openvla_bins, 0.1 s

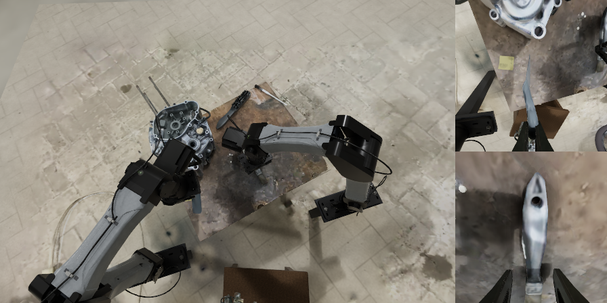R 99 49 872, 9 34 94, 88 -47 9, 45. L -108 115 700, 21 26 94, 93 -34 -12, 8. Camera 865, -7 -33 -94

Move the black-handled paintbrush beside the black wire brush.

128 128 129 128 128 128 124 131 137 133 127 126 126 0
